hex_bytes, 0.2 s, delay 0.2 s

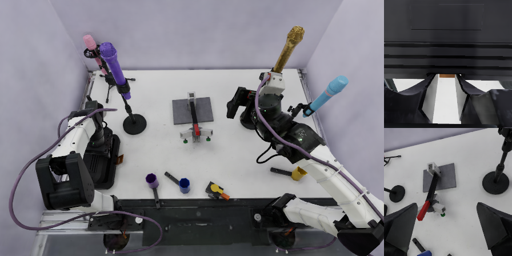R 157 614 448, -17 37 91, 95 31 5, 92. L -350 849 395, -27 96 -2, -3 2 100, 30. Camera 948, -1 86 51, 100 1 0

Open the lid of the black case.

8008008008008008000007FE8038058037F38105A8
